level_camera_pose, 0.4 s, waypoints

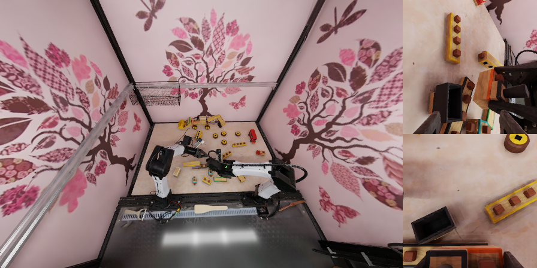R 121 786 384, -3 71 70, 100 0 5, 63. L 31 779 438, 92 39 -8, 28 -77 -56, 54. Camera 871, 0 77 64, 100 0 0
R530696346497571570600500505063 L508695360592539492528423444054

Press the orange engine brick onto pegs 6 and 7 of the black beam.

R531696346497571570600499505022 L508694360592539492528423443054
